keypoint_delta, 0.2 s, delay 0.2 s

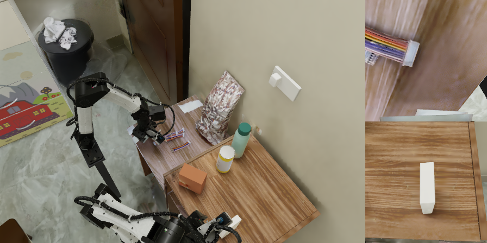R 94 884 179, 59 70 40, 55 0 -83, 94. L -181 1226 702, -4 100 0, -58 -2 -82, 61. Camera 1285, 0 84 54, 100 0 0

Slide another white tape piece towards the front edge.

R500500500497500504502500497 L487519475499501516512499487
